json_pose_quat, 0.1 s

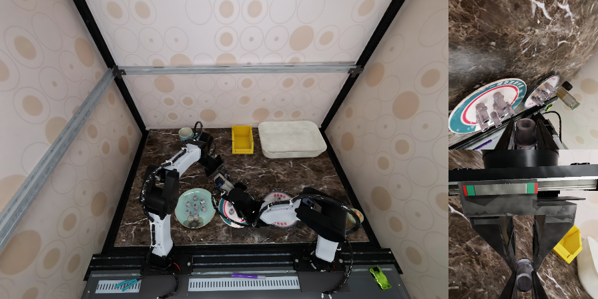R 319 52 127, 92 30 -25, 39 -72 57, 15. L 349 60 116, -10 -66 -74, 40 -71 58, 22. Camera -107 76 877, 62 -1 -78, -2 -100 0
{"right": {"position": [0.319, 0.052, 0.127], "rotation": [0.096, 0.704, 0.359, 0.606], "gripper": 0.015}, "left": {"position": [0.349, 0.060, 0.116], "rotation": [0.338, 0.917, 0.175, -0.120], "gripper": 0.022}}

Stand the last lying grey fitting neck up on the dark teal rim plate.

{"right": {"position": [0.316, 0.052, 0.126], "rotation": [0.093, 0.704, 0.366, 0.602], "gripper": 0.009}, "left": {"position": [0.350, 0.060, 0.116], "rotation": [0.338, 0.917, 0.174, -0.120], "gripper": 0.038}}
